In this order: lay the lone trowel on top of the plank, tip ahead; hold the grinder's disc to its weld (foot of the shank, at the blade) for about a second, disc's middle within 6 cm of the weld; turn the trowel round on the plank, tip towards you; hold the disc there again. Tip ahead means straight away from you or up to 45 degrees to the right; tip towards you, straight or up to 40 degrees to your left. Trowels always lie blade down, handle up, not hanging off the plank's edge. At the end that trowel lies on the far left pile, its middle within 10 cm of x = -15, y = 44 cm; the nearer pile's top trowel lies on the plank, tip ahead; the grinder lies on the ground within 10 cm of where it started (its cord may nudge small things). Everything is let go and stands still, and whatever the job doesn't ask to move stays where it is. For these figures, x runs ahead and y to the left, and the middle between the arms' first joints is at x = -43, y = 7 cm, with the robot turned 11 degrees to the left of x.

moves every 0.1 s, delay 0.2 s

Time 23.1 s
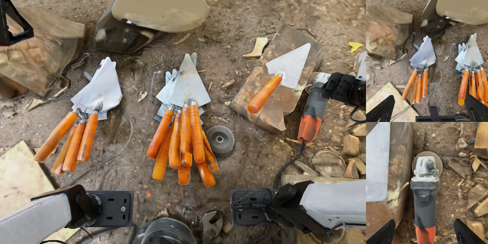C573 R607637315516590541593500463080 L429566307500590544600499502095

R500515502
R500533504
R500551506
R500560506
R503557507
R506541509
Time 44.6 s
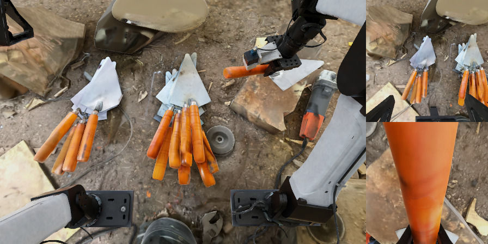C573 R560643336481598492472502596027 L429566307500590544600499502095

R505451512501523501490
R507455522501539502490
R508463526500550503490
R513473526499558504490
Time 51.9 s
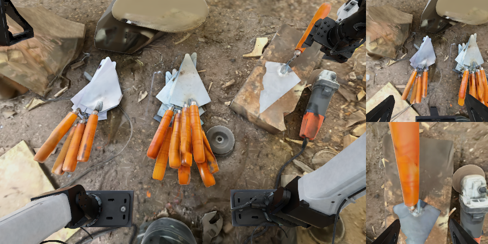C573 R593630343503596530587512452069 L429566307500590544600499502095

R537497446510489484506
R528507465509489487505
R520516482508490490500
R511520499506492493500
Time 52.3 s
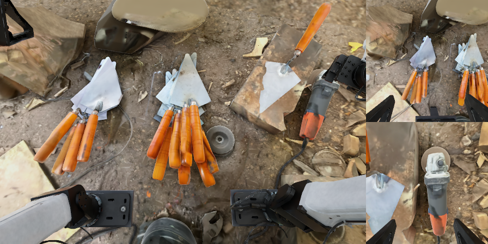C573 R605630318512593534589505456079 L429566307500590544600499502095

R504519506505494496500
R503512509503496497500
R502509507502498499500
R499508504
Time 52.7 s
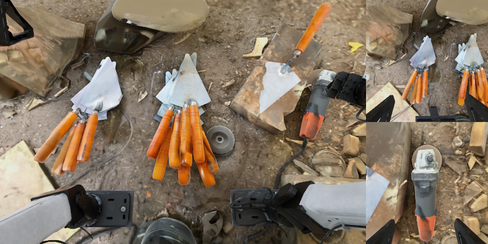C573 R609634314516590540592501461080 L429566307500590544600499502095

R498508502
R497509500
R497509500
R497508499
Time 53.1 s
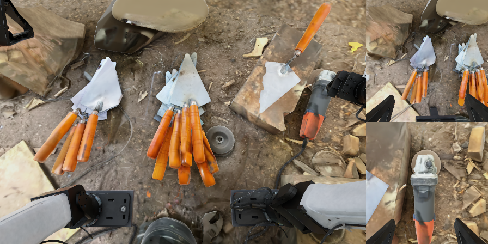C573 R610634315518589542593500462080 L429566307500590544600499502095

R498505499
R499502500
hold
hold
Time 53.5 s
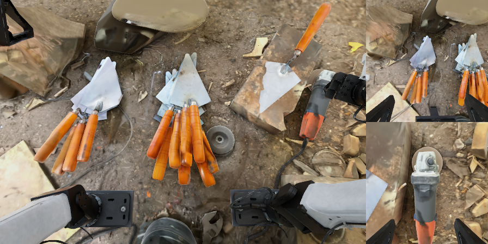C573 R609636315516590541593501462080 L429566307500590544600499502095

R500508502
R501515505
R503532509
R504544513
R505547515
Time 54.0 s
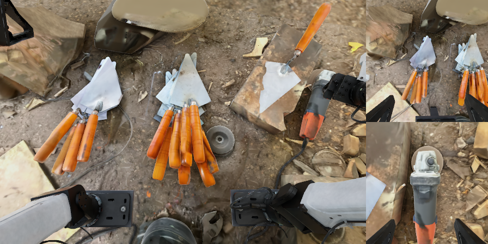C573 R609640316516590541593501463080 L429566307500590544600499502095

R506543517502502498500
R508530516504502496500
R509522515504502496500
R510513511504502496500
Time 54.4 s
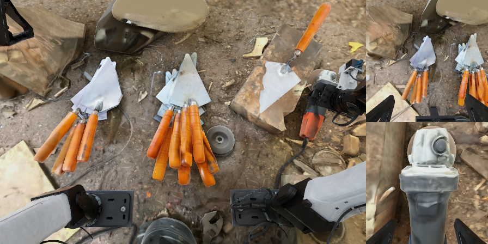C573 R609657318512592538593503463080 L429566307500590544600499502095

R509508509503502497500
R507502507502502497500
R506499506501502497500
R505498505501502498500
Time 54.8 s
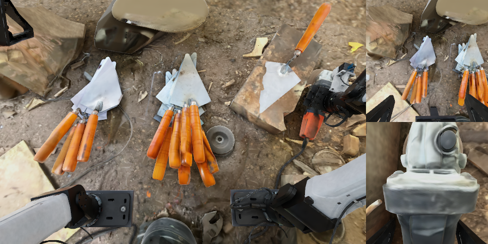C573 R610663320514591540593502463080 L429566307500590544600499502095

R504498503
R504499503500502498460
R504499502500502499460
R502499502500501499460
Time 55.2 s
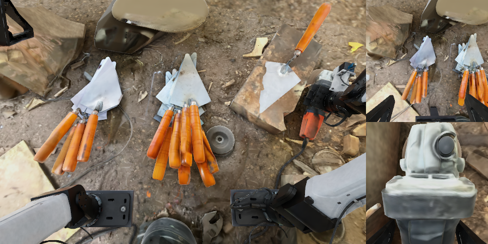C573 R610663320515590541593501463071 L429566307500590544600499502095

R500499503500501500460
R500499503500501500460
R500499503500501500460
R501493503
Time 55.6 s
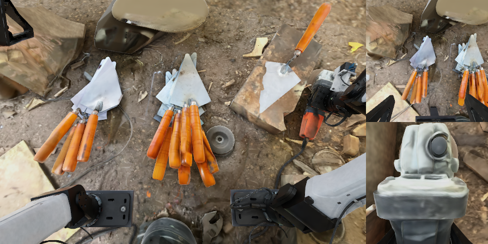C573 R611663320516590540593500462058 L429566307500590544600499502095

R502487503
R504471502
R506455502
R508437502
R511420504503499498490
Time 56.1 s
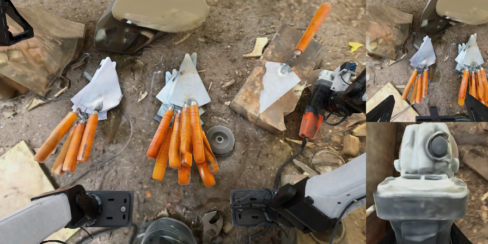C573 R611663320515591538592501461058 L429566307500590544600499502095

R516405513508499495490
R524389529514499490490
R526385538518498487490
R523387540518498486490
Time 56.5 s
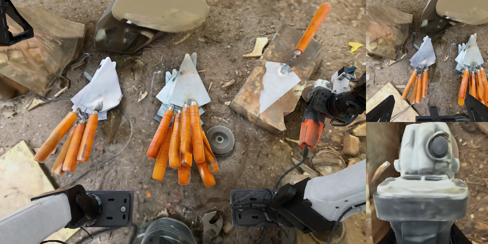C573 R604656310504597522592506460058 L429566307500590544600499502095

R506406530513498490490
R486427519506498494490
R470445509500497499490
R462454503496498501490
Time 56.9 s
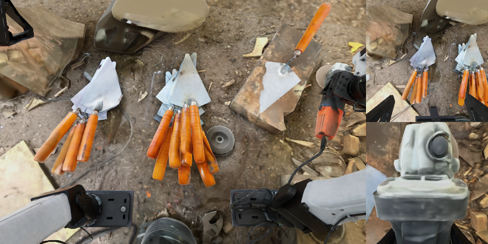C573 R605639314507597524592503461058 L429566307500590544600499502095

R464455502496499501490
R469454505497501500490
R478458510500501499490
R479466510501501499490
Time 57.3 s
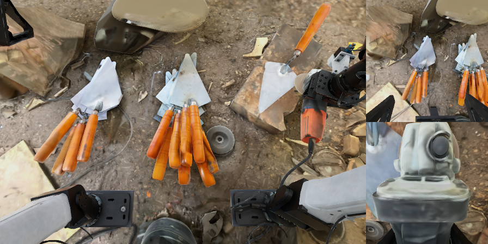C573 R590638310499600507594503465058 L429566307500590544600499502095

R488475513503502499490
R495482516505502498490
R499485516505502499490
R500487516506501499490
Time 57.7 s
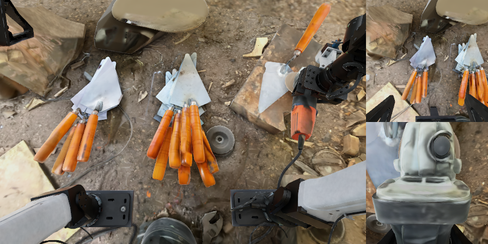C573 R583637312499600502594502465058 L429566307500590544600499502095

R501486515506500499490
R502485516506500499490
R503484516507500499490
R503483516507500499490
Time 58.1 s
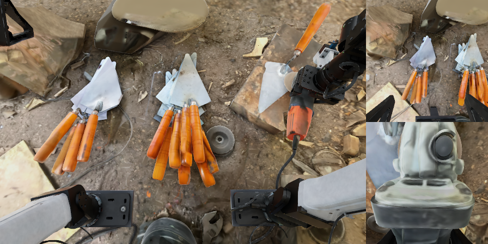C573 R582637312498600500593502464058 L429566307500590544600499502095

R503482516507500499490
R503482516507500499490
R503482515507500499490
R503483513507500499490
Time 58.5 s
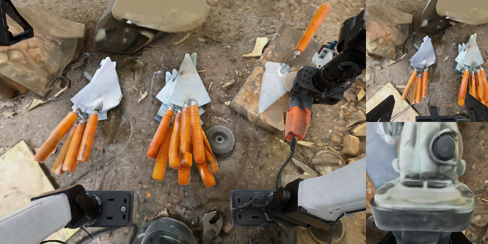C573 R581638312498600500593502464058 L429566307500590544600499502095

R503485509505500499490
R502488504504500499490
R501490501
R501491500
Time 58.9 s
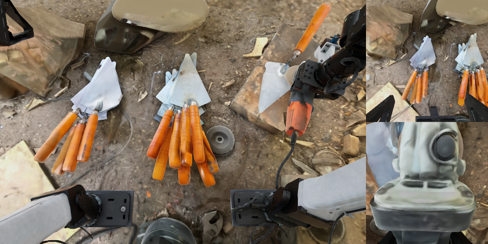C573 R582636315499600504593503464058 L429566307500590544600499502095

R501492500
R501494500
R501498500
hold
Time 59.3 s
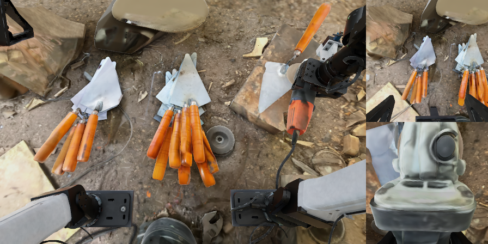C573 R582634316499600505593503465058 L429566307500590544600499502095

R500502499
R500502500
R499504500
R498505499500498501490
R498507499
R498509499500497502490
R497512499500497502490
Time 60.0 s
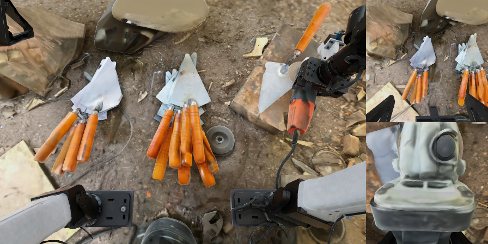C573 R582633316499600506594503465058 L429566307500590544600499502095

R497514498
R497519497
R497523496
R497523495
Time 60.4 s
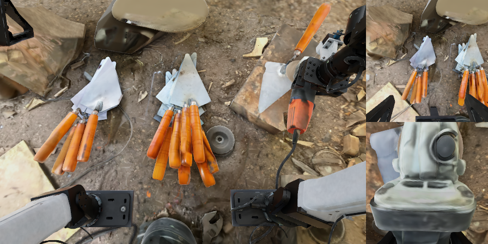C573 R581634316498600508594504467058 L429566307500590544600499502095

R497522494497500501490
R497520494497500501490
R497519493496500501490
R497518493496500502490
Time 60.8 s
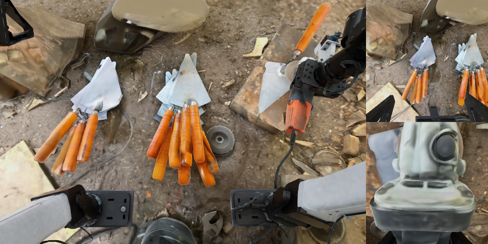C573 R581636317499599510594505467058 L429566307500590544600499502095

R497517492495500502490
R497517492495500502490
R497517493495500502490
R497516493496500502490
R497513493496500501490
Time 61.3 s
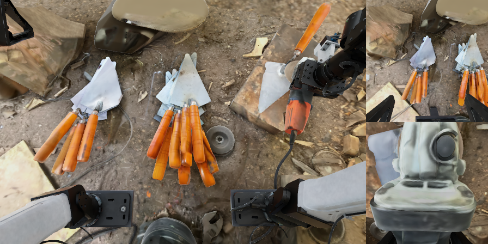C573 R582636317499599510594505467058 L429566307500590544600499502095

R498507494
R499501497
R500501497
R499501497
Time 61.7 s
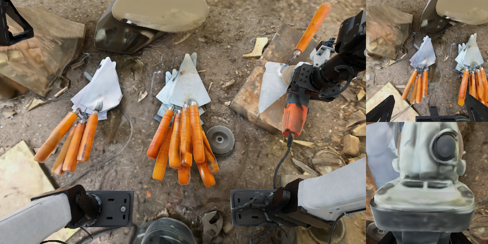C573 R581640316498600508594505467058 L429566307500590544600499502095

R499501497
R500501497
R500501497
R500501497
R499501497
R500501497
R500501498
R500501498
hold
R501496498
R501492498
R502480495
R502468492
R508460488
R515453486503499498490
R532457495509500494490
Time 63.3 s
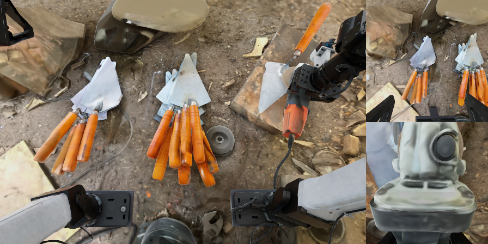C573 R581639314497600505594505467058 L429566307500590544600499502095

R543466505513499491490
R555479517516499487490
R562487527518498484490
R561494534519497483490
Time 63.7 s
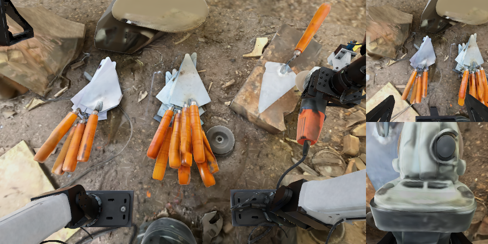C573 R589633308498600505593504463058 L429566307500590544600499502095

R559501538519496483490
R545509536517496486490
R533512533515495487490
R523507530514496489490
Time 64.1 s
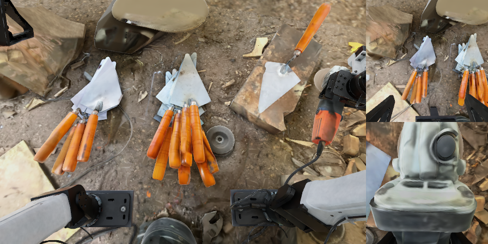C573 R602637310506599512592499461058 L429566307500590544600499502095

R518502528512496490490
R518493528513497490490
R519487529513497490490
R519483530513497490490
